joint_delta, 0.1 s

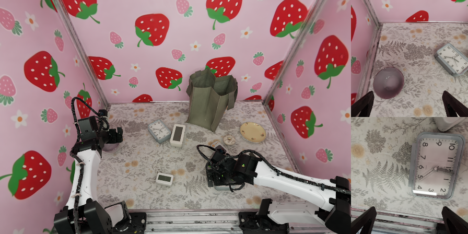R joints 58 69 52 -59 9 52, 145 -122 125, 25 10 -96, 9 -99 -8, 95. L joints 18 68 58 -33 13 12, 339 377 229, 76 0 -65, 0 -100 0, 95. Camera -135 56 886, 65 2 -76, 0 -100 -2

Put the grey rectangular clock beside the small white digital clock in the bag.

R547441406483542584501
